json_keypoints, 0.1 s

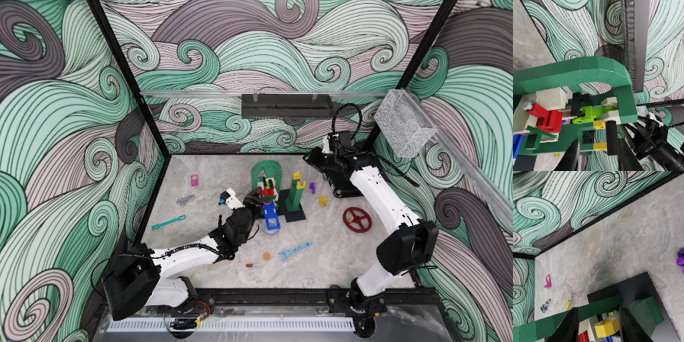R 447 -155 275, 67 36 -65, -15 -79 -59, 37. L 313 50 242, 94 -32 -8, 0 -24 97, 34. Camera -126 57 887, 64 0 -76, 0 -100 0
{"right": {"points": [367.5, -198.0, 353.2, 451.5, -131.9, 291.8, 443.2, -177.1, 258.2]}, "left": {"points": [199.3, 88.7, 251.7, 312.5, 43.7, 268.5, 312.5, 56.5, 215.9]}}

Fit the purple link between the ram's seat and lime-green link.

{"right": {"points": [385.0, -211.1, 324.5, 456.2, -153.8, 241.4, 444.8, -205.1, 216.6]}, "left": {"points": [209.4, 103.8, 251.4, 322.9, 56.6, 256.8, 321.5, 79.3, 207.1]}}
